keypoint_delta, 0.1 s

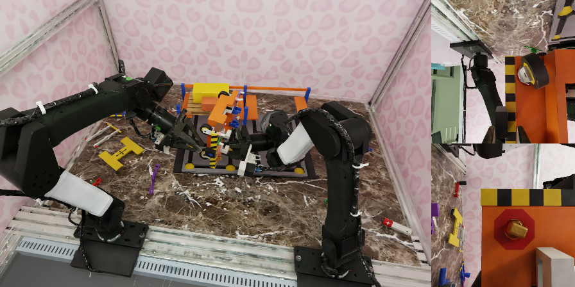R 8 583 525, -98 -4 -17, 5 -100 -4, 31. L -44 520 467, 80 55 -24, 31 -3 95, 20. Camera 746, 0 74 67, 100 0 0

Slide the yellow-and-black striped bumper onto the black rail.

R500500500502469499498531501 L477484504500499494501499503
